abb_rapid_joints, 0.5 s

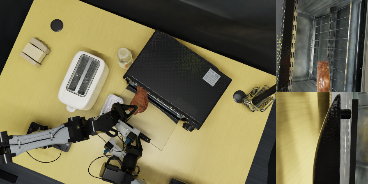R joints 91 101 50 -24 65 -6, 146 -20 90, 90 12 -41, 42 -10 90, 23. L joints -55 73 38 9 -11 66, 250 26 179, 65 -62 -44, -53 5 -85, 8. Camera 229 2 1216, 8 3 -100, 37 -93 0
T_ROB_R: MoveAbsJ [91.2,101.4,49.9,-24.3,65.0,-6.5], vmax, fine, tool0;
T_ROB_R: g_MoveTo 22.9;
T_ROB_L: MoveAbsJ [-55.2,73.2,38.0,8.5,-10.5,65.5], vmax, fine, tool0;
T_ROB_L: g_MoveTo 7.8;

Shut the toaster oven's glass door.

T_ROB_R: MoveAbsJ [91.6,101.4,49.5,-24.1,64.9,-6.8], vmax, fine, tool0;
T_ROB_R: g_MoveTo 0.0;
T_ROB_L: MoveAbsJ [-47.0,96.7,38.6,38.2,4.1,88.3], vmax, fine, tool0;
T_ROB_L: g_MoveTo 0.0;
